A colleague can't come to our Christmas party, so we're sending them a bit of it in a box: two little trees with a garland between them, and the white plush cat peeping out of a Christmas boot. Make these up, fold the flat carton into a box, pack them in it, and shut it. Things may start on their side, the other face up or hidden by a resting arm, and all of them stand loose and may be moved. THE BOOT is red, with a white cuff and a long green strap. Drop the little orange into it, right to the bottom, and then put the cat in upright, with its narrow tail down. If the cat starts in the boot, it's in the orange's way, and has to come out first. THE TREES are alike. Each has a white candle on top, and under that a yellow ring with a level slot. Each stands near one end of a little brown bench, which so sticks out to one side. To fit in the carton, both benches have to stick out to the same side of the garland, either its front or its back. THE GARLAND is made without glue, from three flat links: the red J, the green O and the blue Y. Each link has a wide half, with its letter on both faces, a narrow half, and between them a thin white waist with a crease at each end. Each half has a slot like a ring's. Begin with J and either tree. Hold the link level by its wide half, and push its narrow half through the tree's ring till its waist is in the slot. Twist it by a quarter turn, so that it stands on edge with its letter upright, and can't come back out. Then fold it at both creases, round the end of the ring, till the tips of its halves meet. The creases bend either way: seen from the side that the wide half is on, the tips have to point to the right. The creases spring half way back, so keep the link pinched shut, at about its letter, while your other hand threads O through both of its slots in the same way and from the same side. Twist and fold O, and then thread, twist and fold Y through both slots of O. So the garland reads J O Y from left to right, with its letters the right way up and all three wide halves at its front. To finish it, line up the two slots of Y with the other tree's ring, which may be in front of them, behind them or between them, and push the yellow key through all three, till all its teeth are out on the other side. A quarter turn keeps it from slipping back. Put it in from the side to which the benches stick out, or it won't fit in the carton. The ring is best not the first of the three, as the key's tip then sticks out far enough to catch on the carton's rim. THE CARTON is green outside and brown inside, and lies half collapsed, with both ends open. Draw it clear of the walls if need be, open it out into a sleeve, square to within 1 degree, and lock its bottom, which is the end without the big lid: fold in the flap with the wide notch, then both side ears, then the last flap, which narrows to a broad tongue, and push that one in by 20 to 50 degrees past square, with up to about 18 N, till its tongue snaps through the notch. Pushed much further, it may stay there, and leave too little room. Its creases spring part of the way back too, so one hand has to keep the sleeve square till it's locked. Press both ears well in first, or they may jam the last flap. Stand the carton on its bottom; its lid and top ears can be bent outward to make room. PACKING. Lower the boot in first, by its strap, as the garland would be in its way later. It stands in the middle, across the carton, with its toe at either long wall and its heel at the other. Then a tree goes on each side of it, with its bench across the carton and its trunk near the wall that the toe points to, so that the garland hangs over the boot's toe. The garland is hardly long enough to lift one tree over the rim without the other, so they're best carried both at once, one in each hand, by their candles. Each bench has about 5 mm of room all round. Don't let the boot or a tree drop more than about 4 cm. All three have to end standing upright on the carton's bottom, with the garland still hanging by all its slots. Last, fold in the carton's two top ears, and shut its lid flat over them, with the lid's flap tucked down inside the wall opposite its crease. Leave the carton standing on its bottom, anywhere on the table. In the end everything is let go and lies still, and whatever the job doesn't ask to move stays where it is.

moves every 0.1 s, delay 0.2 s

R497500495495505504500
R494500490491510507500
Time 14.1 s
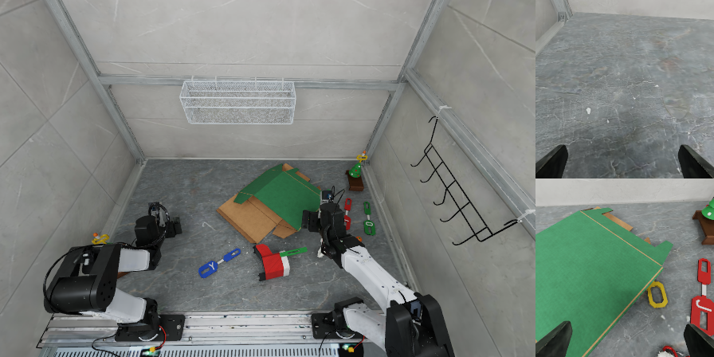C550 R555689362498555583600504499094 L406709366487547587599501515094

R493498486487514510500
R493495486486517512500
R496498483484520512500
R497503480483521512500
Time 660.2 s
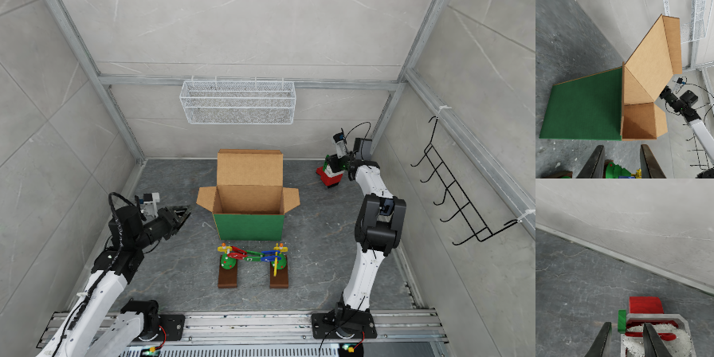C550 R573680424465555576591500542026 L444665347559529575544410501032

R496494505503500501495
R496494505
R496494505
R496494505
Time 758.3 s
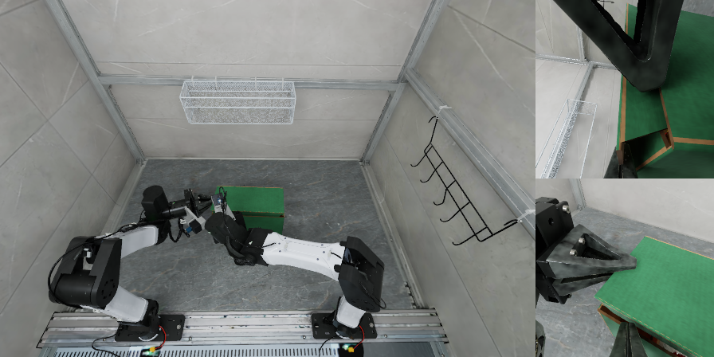C550 R468671346460547579589500545000 L463670361593504536501599485002

R504499490500502499500 L501500497504504501499
R504498488500501500500 L501499498503503501499
R514488494497502498500 L501499498503503501499
R525478501495503497500 L501499498503503501499
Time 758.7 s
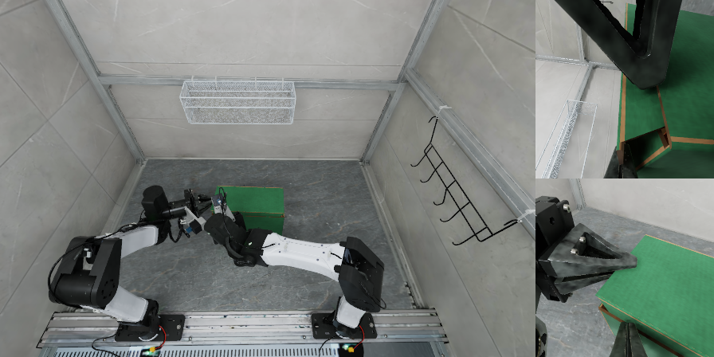C550 R468671345460547579589500545000 L464670361593504535501599486002

R526476504495503498500 L501499498503503501499
R531469507494503499500 L501499498503503501499
R534470506492503498500 L501499498503503500499
R528479503493502497500 L501499498503503500499
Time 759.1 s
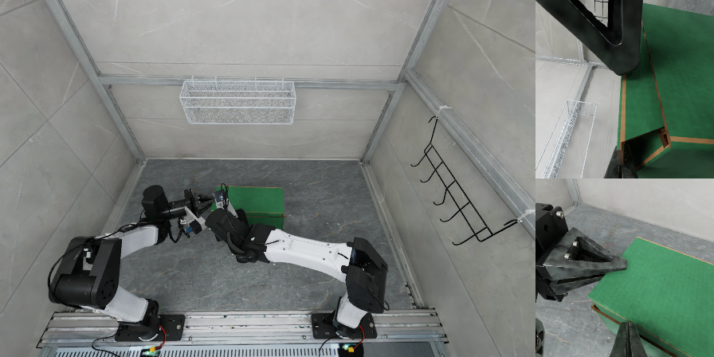C550 R473666347463550578590499543000 L464670361593504535501599486002

R520493507494500497500 L501499498503503500499
R513509512496499497500 L501499498503503500499
R507517508496498497500 L501499498503503500499
R504521503497499498500 L501499498503503500499
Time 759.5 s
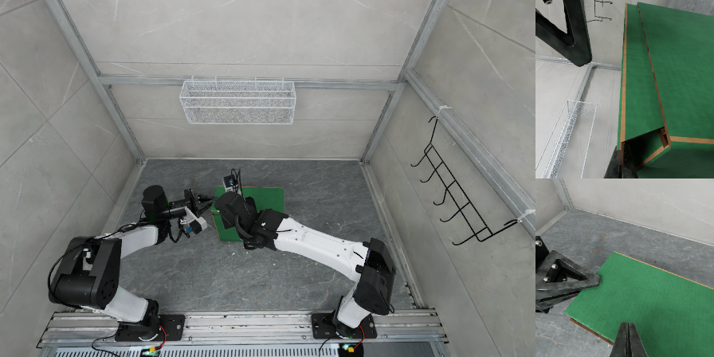C550 R479660352466554577591501540000 L464670361593504535501599486002

R499525496498498498500 L501499498502503500514
R499528493498498498500 L501498498502503500507
R498522493 L500498501500501500507
R498514494 L495500510498495501500
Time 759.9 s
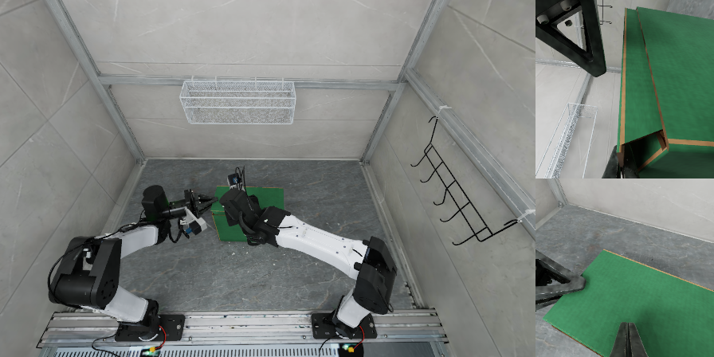C550 R481664354467556576592500539000 L465670358596503528500599488011

R497508495 L484501516497492501500
R498508495 L474502518497490501500
R498509494 L467503518496490501500
R499510494 L462504519496489501500
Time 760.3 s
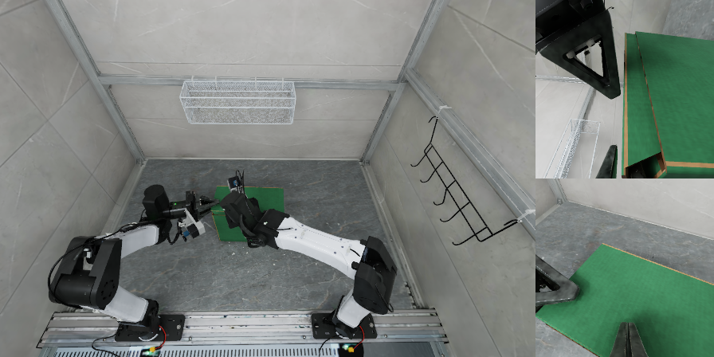C550 R481665354467555577592501540000 L465669356597503523500599490011

R499510494 L465499512493486501500
R499510494 L469495505490482502500
R501518491497498496500 L470491500488478502500
R502526489496498494500 L470495497485476502500
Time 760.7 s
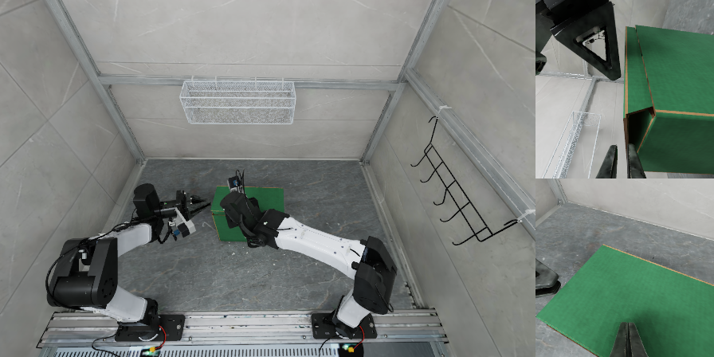C550 R481665354466555577592501540000 L456665355596503527500599490011

R504533487494497492500 L468503500482474501500
R505536486493497491500 L467509503479473501500
R507544484491497489500 L466510503478472501500
R509551482490497487500 L465509502477472501500
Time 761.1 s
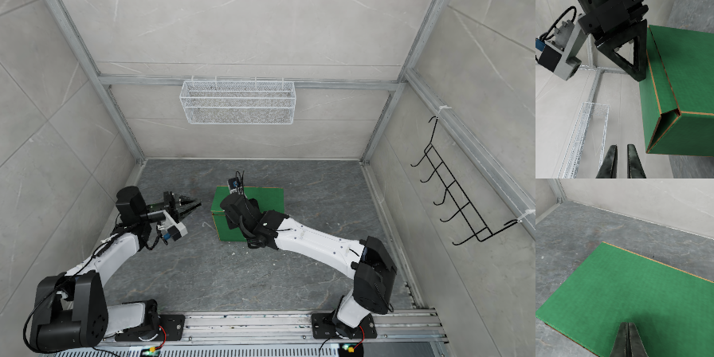C550 R481667354466555577592501540000 L452659350593504537501599487011

R511557480488496485500 L465509501477472500500
R512560478487496484500 L464510501476472500500
R512552480488496485500 L471512506480477500500
R512551481488497485500 L477513510483481500500
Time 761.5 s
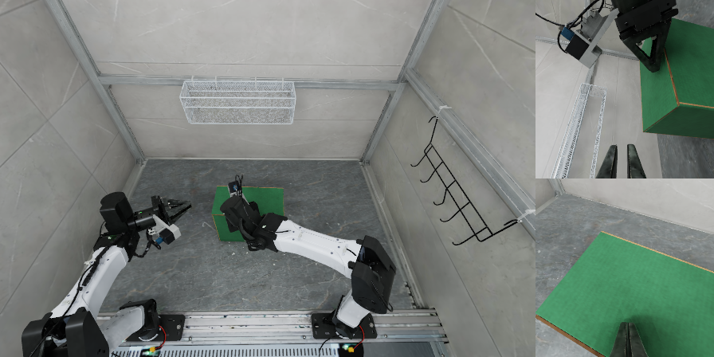C550 R481670353467556576592499540000 L446656345586509550504597477011

R512551480488496485500 L482514513487485501500
R512551480488497485500 L482513514489486501500
R510538483490497488500 L482510515492486502500
R508526485492497490500 L482508515493486502500
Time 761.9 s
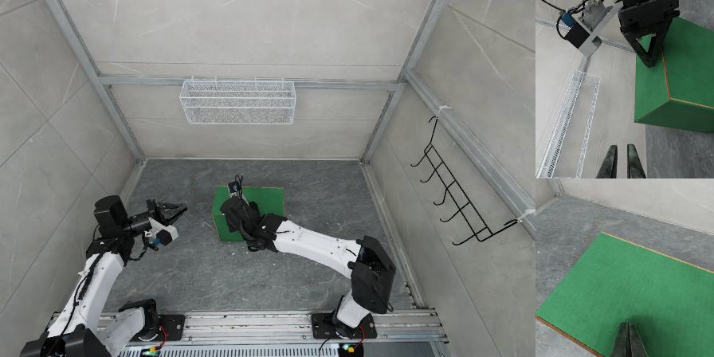C550 R481670353468556576592499540000 L444657344584512553506595468011

R506514487494498493500 L483508515494486502500
R504501489496498495500 L483507515494487502500
R501489491498498498500 L483507515494487502500
R498477494500499502500 L483507515494487502500
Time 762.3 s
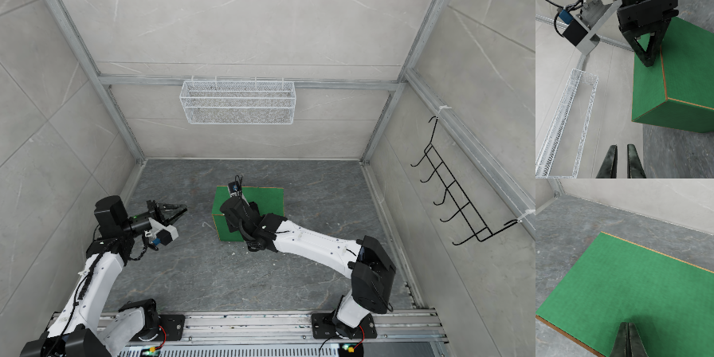C550 R481670353468557575592499540000 L444658344584513553506594468011

R497471487 L483507515494487502500
R498472479 L483507515494487502500
R501477474 L483507515494487502500
R507483480 L485507513495488502500
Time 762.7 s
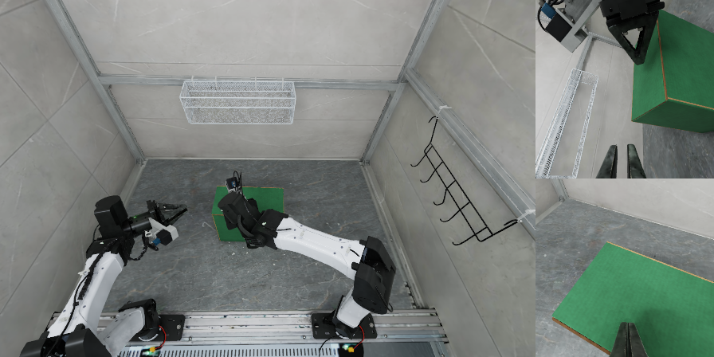C550 R478664351465556575591501542000 L443658344583513554506594467011

R511483484 L489506510496491501500
R512484486500503499500 L492505508497493501500
R510483485 L494504506498495501500
R509483486 L495504506498495501500
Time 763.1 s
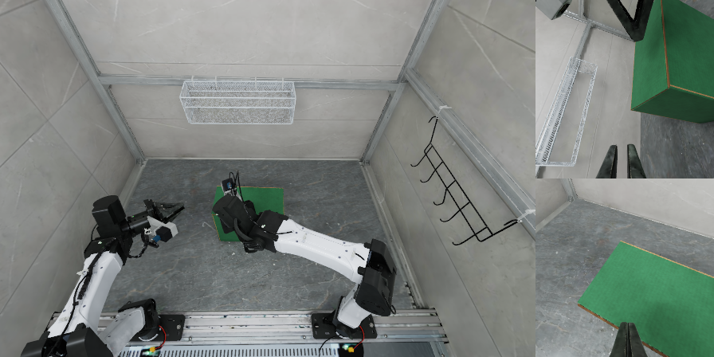C550 R478660347465557574590500543000 L441659346580515559508593465011

R510484488 L495503505498495501500
R510485489 L495503505498496501500
R509485489 L496503505499496501500
R509485489 L496502505499496501500
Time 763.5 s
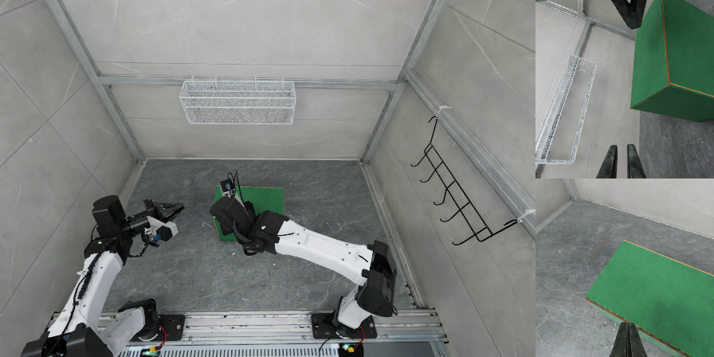C550 R478658344465558574590500543000 L441659347579516559508593464011

R509486490 L496502504499496501500
R510489493 L496502504500496501500
R510491494 L496502504500496501500
R509491495 L496502504500496501500
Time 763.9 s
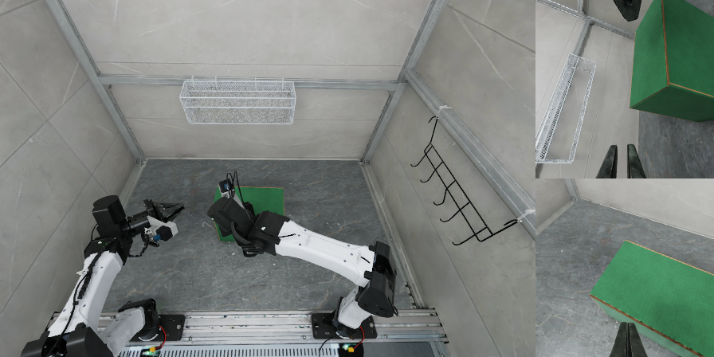C550 R478656342465558574590500543000 L441659347579516559508593464011

R509490495 L496502504500496501500
R509490495 L496502504500496501500
R508490495 L496502504500497501500
R508490495 L497501503
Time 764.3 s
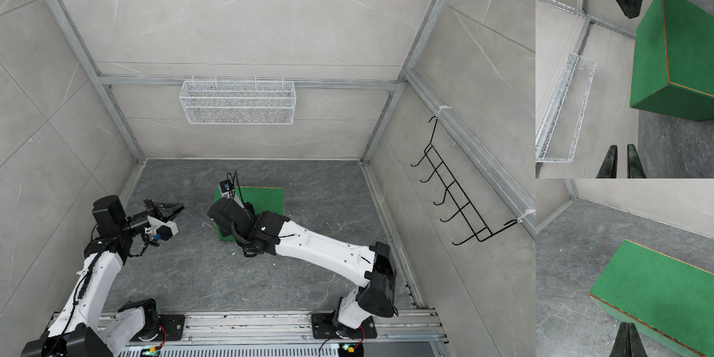C550 R478656342466558574591499543000 L440659347578517560508593463011

R508490496 L497501503
R508490495 L497501503
R508490495 L497501503
R508490495 L497501503
R508490495 L497501503
R508490496 L497501502
R507491496 L498501502
R506493497
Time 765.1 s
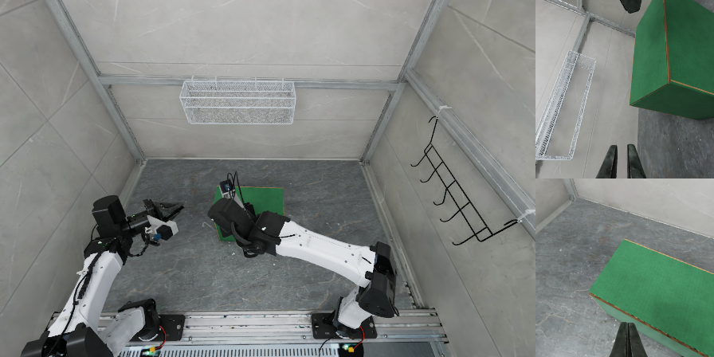C550 R478656342466558574591500542000 L440659347577517561509593463011

R505495498
R505495497
R505495497
R505495498
R505495497
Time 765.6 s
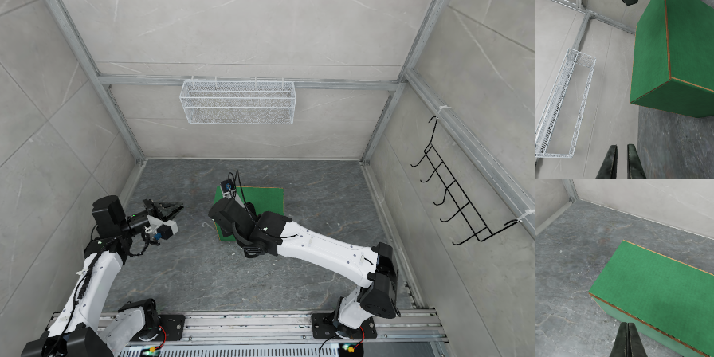C550 R479655342466557574591500542000 L440659348577517562509593463011

R505495497
R505495497
R505495497
R505495497
R504495498
R503497499
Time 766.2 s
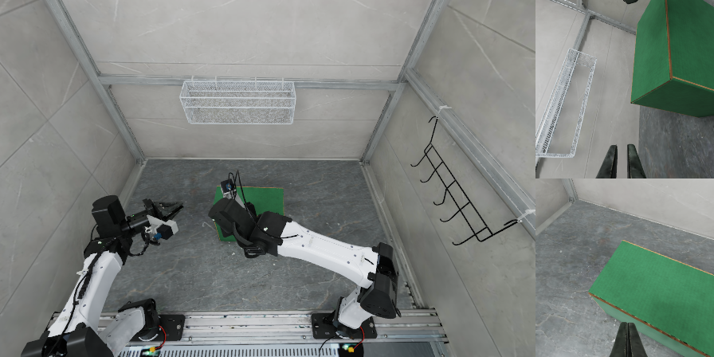C550 R479655341466557575591500542000 L440659348577517562508593464011

hold
hold
hold
hold
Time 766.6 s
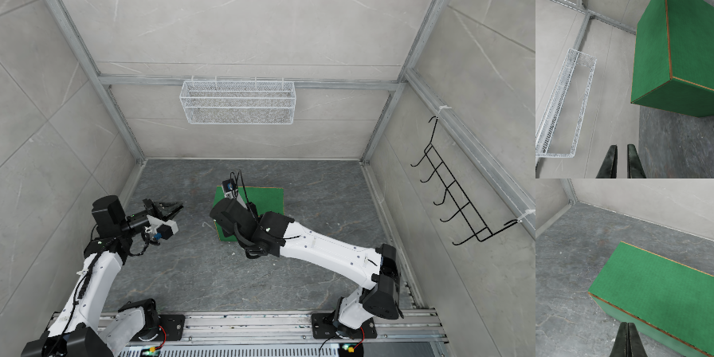C550 R480654341466557575591500541000 L440659348577517562508593464011

hold
R514500500501498500516 L499500498500500500514
R529500499501497501516 L498498497500500500514
R542501499502495501512 L497497497500500500508
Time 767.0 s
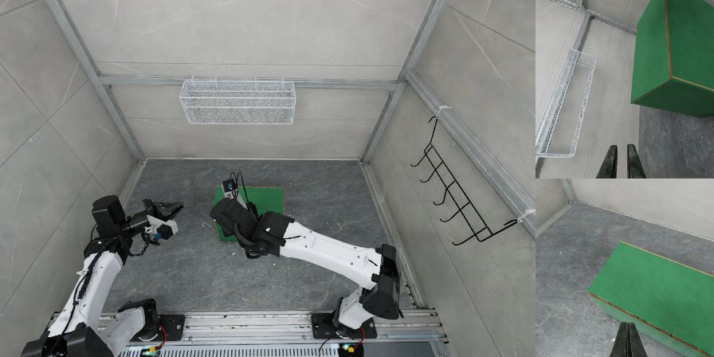C550 R480653341466557575591500541003 L440659348577517562508593464017

R544501500502494501517 L496496495500500500514
R539502500502492501517 L497494494500501500514
R534506499501490500509 L497492493501502501508
R534508498500490499516 L498489492502503501515
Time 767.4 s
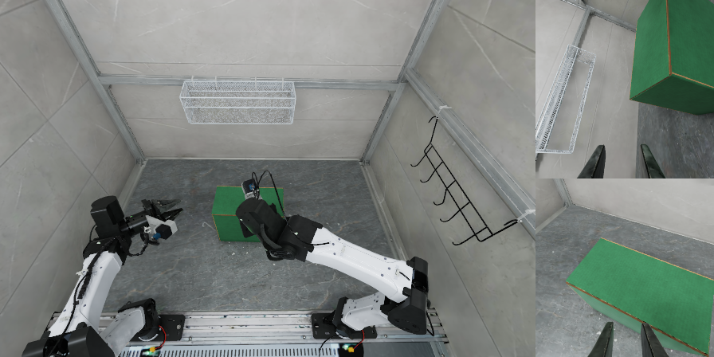C550 R497651340464554577591501542031 L438660348575518563510592462038

R534508498500489499516 L498487493503503501514
R533507497501488499509 L499486492503503501508
R533509496501488499517 L500486492503503500514
R531510495500487499517 L499485492503503500514
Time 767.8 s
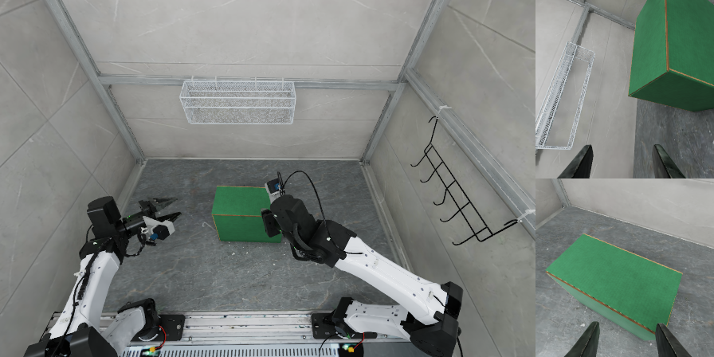C550 R512650341461552576589501545047 L436660347575519563509592461052

R527510495500487498509 L499486492503503500508
R515511495499487498500 L500486493503503501500
R510514494498487497516 L501488493503503501514
R508517494497488497516 L502488494503503501514
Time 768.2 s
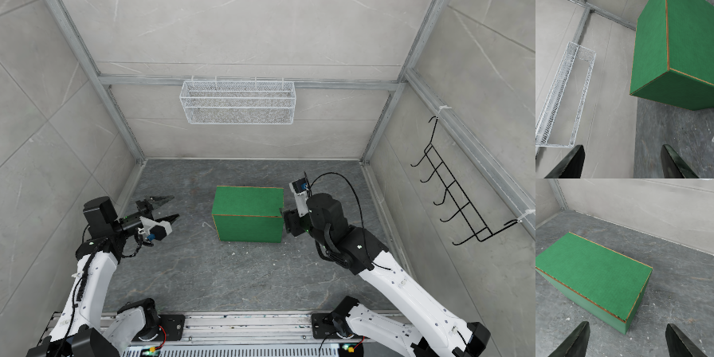C550 R526648341458548577588500547063 L435659346575519563510592461066

R509517495497489497509 L501488494503503500508
R508515495497490498500 L501487494503503500500
R504514495497490499500 L501487495503503500500
R501515495497491499500 L502488495503503500500
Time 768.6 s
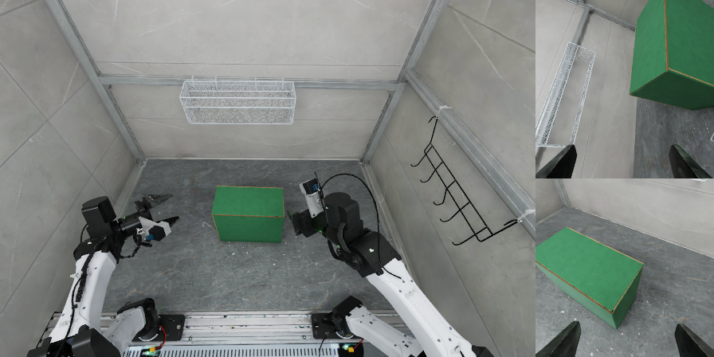C550 R532648341456548575586499551079 L435658345575519563509592461080

R500515495497491499500 L502488495503503500500
R500514496497492499500 L501489495503503500500
R502513497497492499500 L501489495503502500500
R501513497497493499500 L501489496504502500500
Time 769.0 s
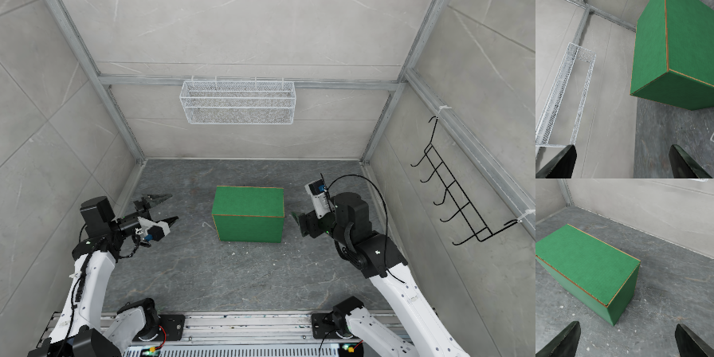C550 R535649340453548574584499553079 L435658345576519563509592461080

R498513497497493499500 L502489496503503500500
R494512497497493499500 L502489496503503500500
R494512498497494500500 L502490496503503500500
R495512499497495500500 L502490496503502500500
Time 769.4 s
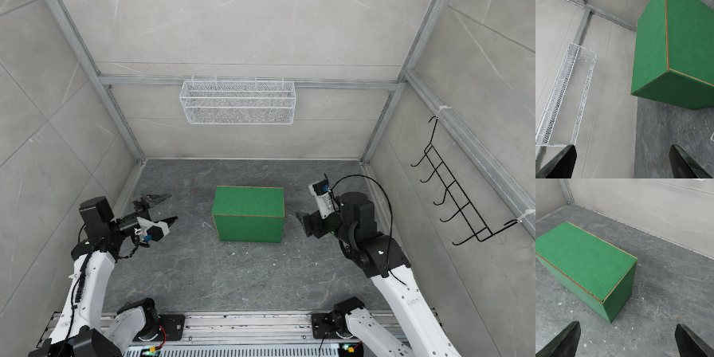C550 R536649340452549573583499555079 L434657345576519563509592461080

R495511499497496500500 L502490497503502500500
R495512499497496500500 L502490497503502500500
R495511499498496500500 L502490497503502500500
R495511499498496500500 L502490497503502500500
